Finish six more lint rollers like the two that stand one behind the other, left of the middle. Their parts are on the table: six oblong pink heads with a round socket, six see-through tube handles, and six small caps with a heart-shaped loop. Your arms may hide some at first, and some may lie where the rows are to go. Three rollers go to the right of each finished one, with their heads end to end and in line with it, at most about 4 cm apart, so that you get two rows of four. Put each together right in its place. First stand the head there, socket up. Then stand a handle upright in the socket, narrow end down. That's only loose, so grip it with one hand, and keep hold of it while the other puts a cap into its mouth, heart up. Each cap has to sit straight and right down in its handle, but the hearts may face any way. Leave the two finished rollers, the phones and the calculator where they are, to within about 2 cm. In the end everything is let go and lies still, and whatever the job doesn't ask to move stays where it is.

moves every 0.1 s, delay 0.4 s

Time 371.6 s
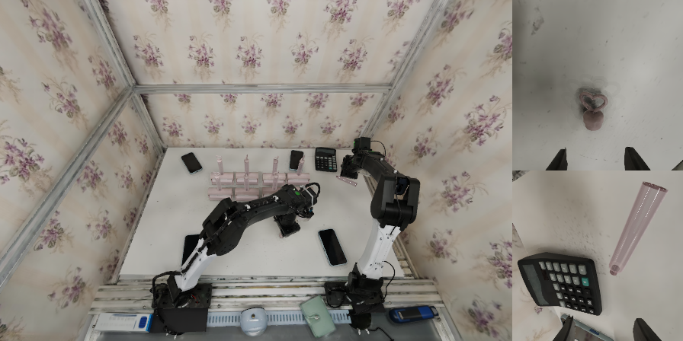C551 R610696412504588548476547415045 L530705339498600498537499407044

R512523483482511506500
R510522483483510506500
R507520484485508505500
R507520483485507505500
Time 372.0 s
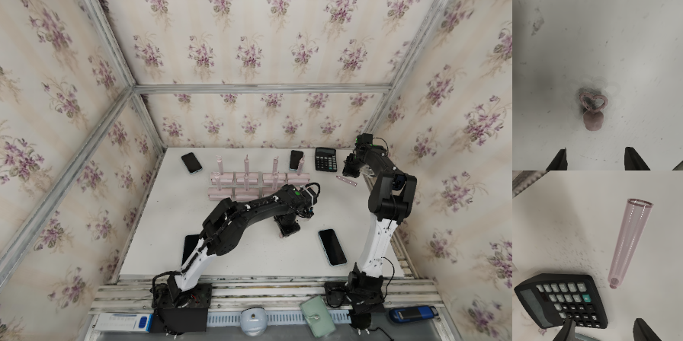C551 R614698413503592539463537415045 L530705339499600498537499407044

R507520483484508506500
R506519484486506505500
R504519483487504504500
R501518480488502504500
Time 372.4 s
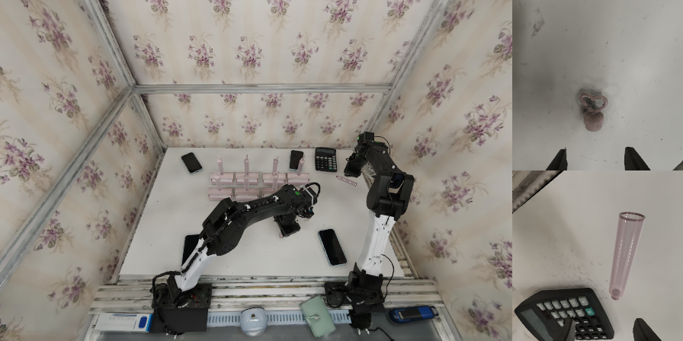C551 R616700413503595532455530416045 L530705339499600498537499407044

R500516483490502503500
R500516486491501503500
R501515486491501503500
R501514488492501503500
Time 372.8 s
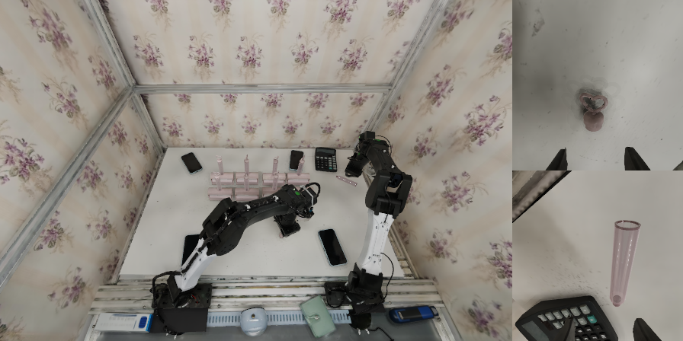C551 R618701413502596528450525417045 L530705339499600498537499407044

R500510490494501502500
R499504493496500501500
R499499497
hold
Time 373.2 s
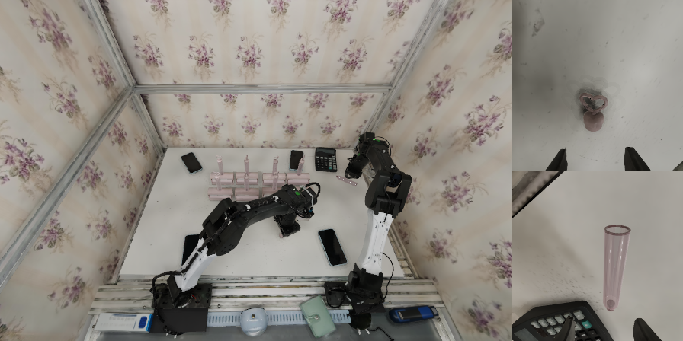C551 R618703411501597524449521417045 L530705339499600498537499407044

hold
hold
hold
hold
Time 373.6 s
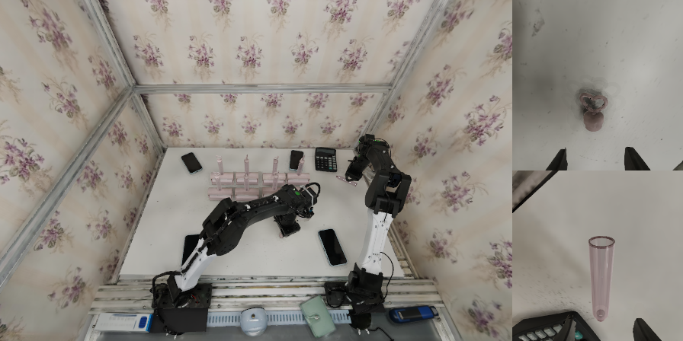C551 R618704409500598519448516416045 L530705339499600498537499407044

hold
R498510504 L499509501
R496518506 L499519502
R497525508 L498527501
R499529508 L496534499
R498526506 L496531498
R498523505 L497525498
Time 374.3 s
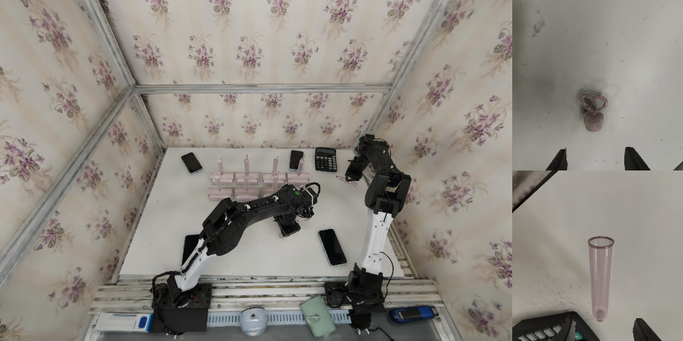C551 R618705409499598519448516416045 L531705339499600498537499407044

R498514504502500500495 L498515499500500501495
R498508503502500500495 L498509499500500501495
R497505502501500500490 L497507498500500501490
R498502502501500499490 L496506498500500501490
